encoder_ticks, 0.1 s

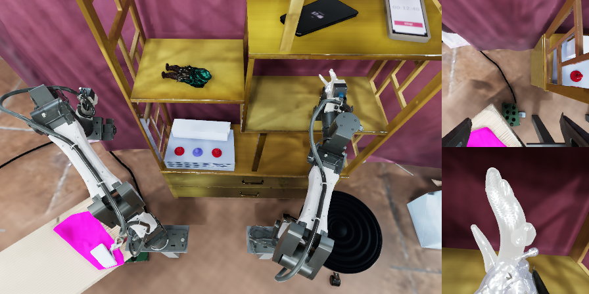R joints -24 63 54 14 -18 -8, 374 -332 391, 99 -11 8, -12 -98 16, 27. L joints 40 89 111 -89 19 37, 275 381 311, 49 -1 -87, -1 -100 0, 92. Camera -163 -16 983, 49 1 -87, 2 -100 -1
1771,2770,2661,2210,1842,1959,27,2508,3062,3309,1037,2269,2468,92

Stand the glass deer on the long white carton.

1780,2749,2647,2208,1830,1963,24,2508,3062,3309,1037,2269,2468,92
